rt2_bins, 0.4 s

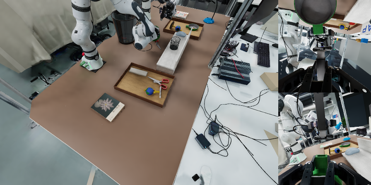R 391 -17 233, -2 100 -4, 96 0 -27, 33. L 420 31 330, 1 -100 -7, 98 2 -18, 24. Camera 839 -1129 866, -29 49 -82, 87 49 -1

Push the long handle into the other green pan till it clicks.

0 127 135 130 135 127 128 255 125 113 129 118 138 129 254
